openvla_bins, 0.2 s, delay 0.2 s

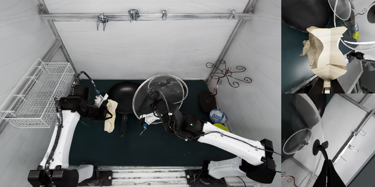R 72 29 667, -26 -51 82, -56 -61 -56, 5. L -158 118 704, 58 30 76, 81 -12 -57, 8. Camera 883, 1 -65 -76

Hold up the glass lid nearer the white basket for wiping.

118 122 140 126 124 138 0 118 127 133 128 121 138 0
